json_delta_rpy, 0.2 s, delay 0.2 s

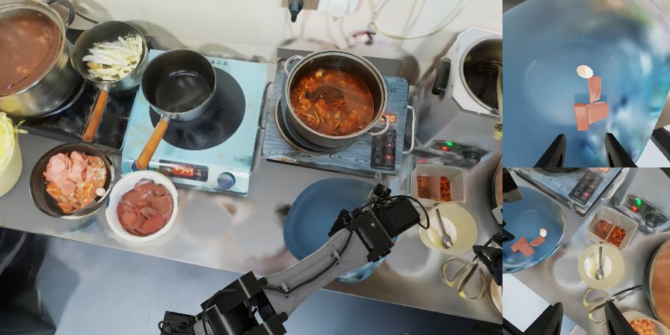R 267 -286 254, 47 31 -83, 55 -83 0, 44. L 271 -59 124, 22 -10 -97, -37 -93 2, 39. Camera 89 139 1018, 32 5 -95, 17 -99 0

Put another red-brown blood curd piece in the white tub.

{"left": {"position": {"x": 0.3, "y": -4.4, "z": -4.1}, "grip": 0.44}}
